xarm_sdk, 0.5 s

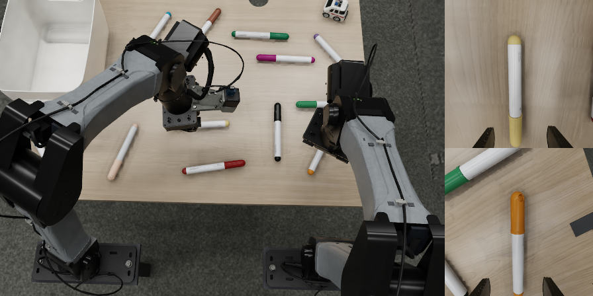R 248 -250 66, 17 -9 -98, -45 -89 0, 46. L 293 30 61, -1 -19 -98, -100 -9 2, 46. Camera -26 -45 855, 31 1 -95, 3 -100 0
right.set_servo_cartesian([247.8, -250.3, 65.8, -179.9, -11.2, -26.7])
right.set_gripper_position(421)
left.set_servo_cartesian([293.0, 30.4, 60.9, 178.5, -10.7, -84.7])
left.set_gripper_position(426)

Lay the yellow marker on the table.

right.set_servo_cartesian([248.0, -250.3, 65.8, -179.8, -11.2, -26.7])
right.set_gripper_position(422)
left.set_servo_cartesian([296.8, 14.4, 22.5, 179.0, -11.8, -85.3])
left.set_gripper_position(419)
